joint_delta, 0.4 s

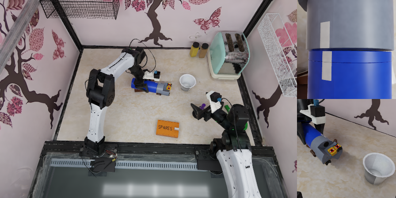R joints 2 16 17 -18 -35 -12, 213 -207 203, 79 57 -24, 59 -80 4, 94. L joints -23 128 108 -71 31 77, 357 52 93, -21 -45 -87, -97 21 12, 64. Camera -130 20 875, 46 3 -89, 3 -100 -2

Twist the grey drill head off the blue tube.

R786476502475703554500 L475472509422589631459
